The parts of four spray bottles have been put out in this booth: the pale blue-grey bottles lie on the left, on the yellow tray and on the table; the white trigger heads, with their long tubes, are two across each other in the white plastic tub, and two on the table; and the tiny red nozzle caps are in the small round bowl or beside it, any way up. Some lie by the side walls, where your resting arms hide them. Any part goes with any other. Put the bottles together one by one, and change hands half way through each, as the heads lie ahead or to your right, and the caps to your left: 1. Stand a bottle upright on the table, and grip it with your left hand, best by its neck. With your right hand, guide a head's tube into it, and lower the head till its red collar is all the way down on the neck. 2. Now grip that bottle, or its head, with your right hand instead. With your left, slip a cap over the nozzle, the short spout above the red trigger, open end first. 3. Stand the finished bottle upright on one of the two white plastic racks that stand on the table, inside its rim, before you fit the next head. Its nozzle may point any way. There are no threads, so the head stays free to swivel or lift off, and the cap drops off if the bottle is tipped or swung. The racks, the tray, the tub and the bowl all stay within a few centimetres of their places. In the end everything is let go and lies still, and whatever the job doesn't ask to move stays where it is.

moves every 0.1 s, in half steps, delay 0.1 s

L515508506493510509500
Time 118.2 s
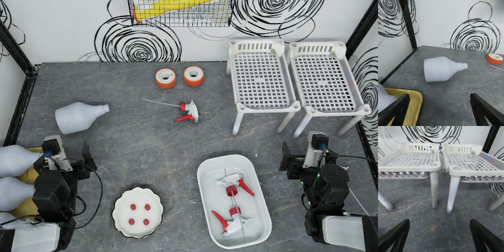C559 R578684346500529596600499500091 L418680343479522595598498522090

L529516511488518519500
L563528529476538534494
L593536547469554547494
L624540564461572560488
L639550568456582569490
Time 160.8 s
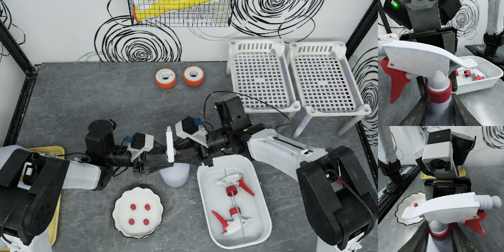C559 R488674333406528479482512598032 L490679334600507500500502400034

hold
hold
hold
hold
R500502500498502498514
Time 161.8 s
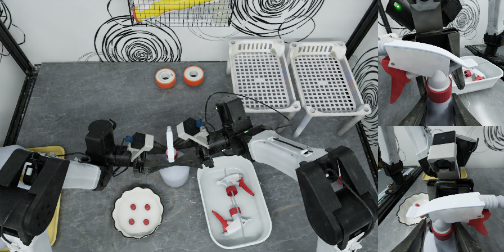C559 R488674332406526477480511597042 L490679334600508500500502400034

R531492510500512496500 L499496510504488500500
R550488506498518496500 L498490520506476499500
R566484501498516496500 L493488525504452498500
R572474502502512498500 L490486531502430498500
R553442510517496508500 L482486534498408498500
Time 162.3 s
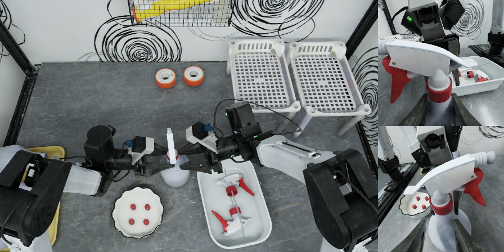C559 R499682331407533484492523597042 L491679332598507518517506402034

R541416515530482516500 L473488539494394497500
R522406521536472520507 L467490539494386495500
R511406525536468524507 L459492540493384495500
R507430513526472523505 L451496541493382495500
R506444501518480520500 L443500542493382495500
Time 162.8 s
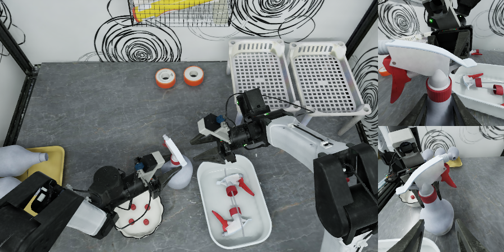C559 R503676337409536479481510598048 L493679331577508563562507422034

R503444494514486520500 L437502537494380495500
R498436502514492522500 L432504533496378498500
R495434509513494524500 L434504529496378498500
R494436513513496524500 L441506527498380498500
R494436515513498524500 L447506524498390498500
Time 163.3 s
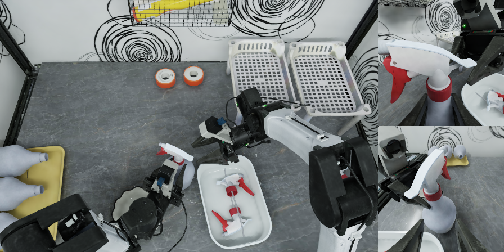C559 R504677334411537474476510597048 L493679331530508595595507470034

R494436515513498524500 L452506519500402496500
R494440513512498521500 L452506515500424496500
R495450509510498517500 L456506513500442498500
R496464502507498511500 L459504509500462498500
R498478498503500506500 L465504508500474500500
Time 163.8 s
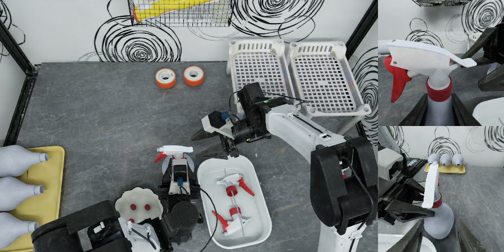C559 R503671337408530475475504597048 L492679332491507599600505508034

R498484498 L471504507500482500500
R500488498 L477504507500486500500
L481504508498488500535
R500508498 L487504507498492500535
R500512498 L493500505500496498521
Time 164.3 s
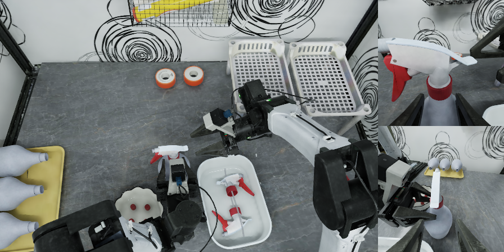C559 R503668337407528475475500597048 L489680332485508599599508515068

R500512498 L499494506503498494500
R500510498 L501490506503498492500
R500508498 L502490504503500492500
R500506498 L502488500
R500506500 L500486496
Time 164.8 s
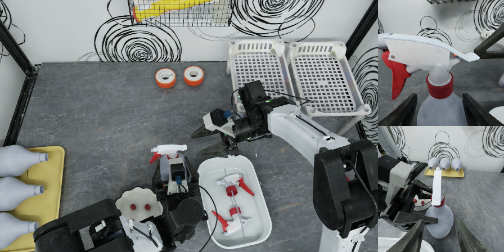C559 R503669336407528475475502597048 L488680333483508598598506516068

L499486490500498498500
L498486482500498500500
L504474462
L512464445502502498500
L522456430502512496500
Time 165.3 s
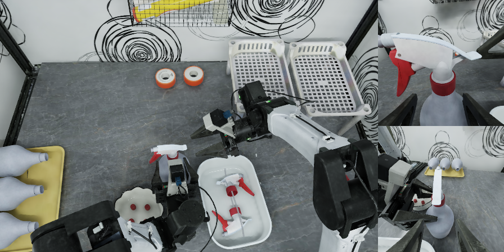C559 R503669336407528475475502597048 L489679329482508598598506517068

L525456424500520496500
R499502506504504500500 L513474425496532502500
R497500512506508501500 L505488424493544505500
R499496506506516501500 L493506435485544506500
R502484504510522503500 L492516443479542504500
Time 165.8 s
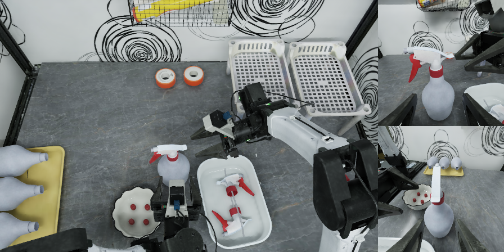C559 R503672336407529478478505597048 L491674315501510599600506499068

R507474495511534505500 L493516459468528496500
R509470495513542508500 L484528466460516496500
R513474491513558510500 L475542469446504496494
R515472496517568512500 L469550468436496495494
R511468493519582514500 L456556463420488493489
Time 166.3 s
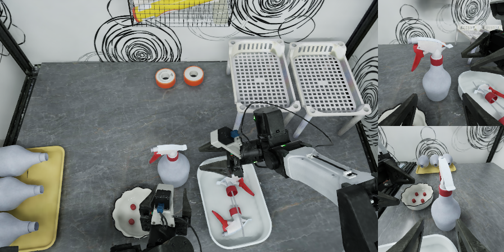C559 R508674326405530502504506600048 L489673310511530595599495490063

R508460499520592516500 L440562457408482494493
R494452517522598521500 L423566451394476492490
R488448537524604523500 L416566442386474491493
R469452557521602525500 L413564434381472489489
R463458564517602524500 L418558426377474486493
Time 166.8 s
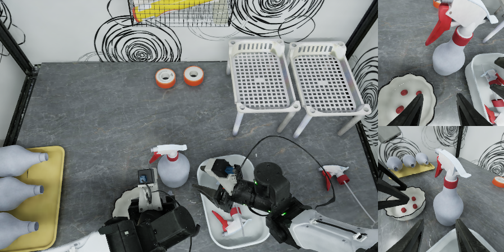C559 R503676318416529546548499588048 L478681308503576565598485513047

R462464566516592522500 L426552425379474482490
R466462567516584522500 L434544426381476481493
R479446560517568524500 L448542430393480482491
R488446549516552522500 L457536435406484481495
R504452537512538519500 L476520441429492484500
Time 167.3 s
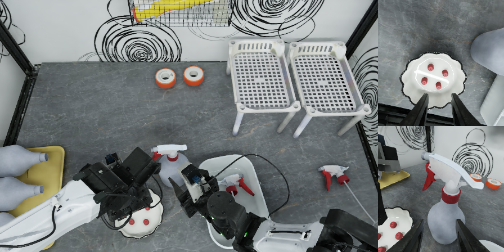C559 R492677324440524577578497562048 L463690304505600504588494548033

R505460527510526517500 L488508450447498486500
R504468519508516515500 L499498460467504488500
R498470514509510513500 L502494466479506492500
R497470512509508513500 L503494470487506494500
R495470511509506513500 L501494474488506497500
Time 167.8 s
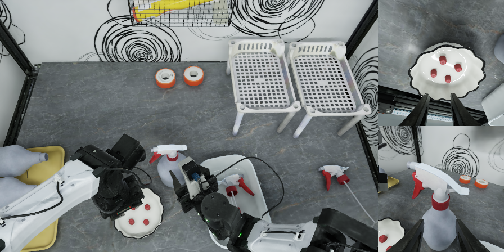C559 R494676326445521581583497556048 L462691302510599490587496550033

R495474509507504511500 L501494476490506499500
R495478506505502509500 L500494478490504499500
R496486502 L500496482492504499500
R498496500 L499496488
L501498494
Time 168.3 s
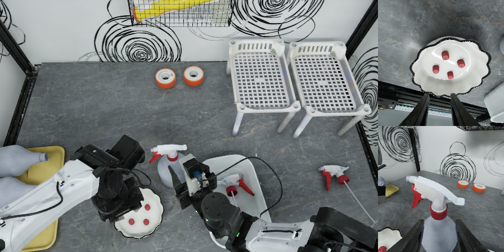C559 R493672327446516583584500555048 L462691299510598486588498548033

hold
R500504500
R500504500
R500504500
R500504500
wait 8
R496502504 L499512506502508500500
R491502507 L501526510502514498500
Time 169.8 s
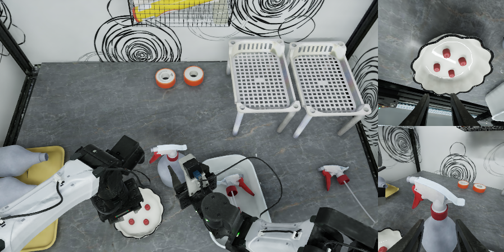C559 R493672327446516583584500555048 L462691299510598486588497547033

R488500513500500498495 L499542508502518500500
R488500515500500500495 L496552502498518502500
R488498515 L491556493496516504500
R492500515 L491550493496514504500
R499500512 L493536495498510504500
